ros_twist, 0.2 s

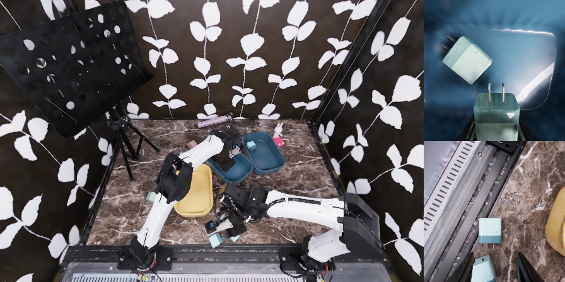R 81 18 90, -20 45 -87, 90 43 1, 50. L 381 -3 53, 10 -10 -99, -77 -64 -1, 41. Camera -129 59 867, 64 0 -77, 0 -100 1

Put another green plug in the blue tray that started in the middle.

right_twist: {linear: {x: -0.008, y: -0.008, z: -0.041}, angular: {x: -0.05, y: 0.04, z: 0.02}}
right_gripper: {position: 0.050}
left_twist: {linear: {x: -0.017, y: 0.031, z: -0.060}, angular: {x: 0.08, y: 0.07, z: 0.07}}
left_gripper: {position: 0.000}
